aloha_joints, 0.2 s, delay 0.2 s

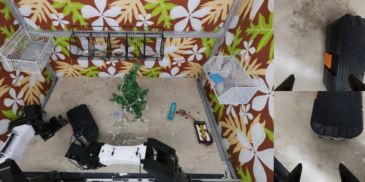R joints 78 117 89 -32 23 33, 161 172 91, 47 38 -80, 64 -77 1, 66. L joints 19 71 48 -44 15 -24, 274 348 100, 42 -13 -90, 53 -77 36, 91. Camera -104 -75 877, 64 0 -77, 0 -100 0
[0.328, 1.244, 0.829, -0.764, 0.267, -0.414, 1.00, 1.370, 2.035, 1.555, -0.555, 0.409, 0.569, 0.73]

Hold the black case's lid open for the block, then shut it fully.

done
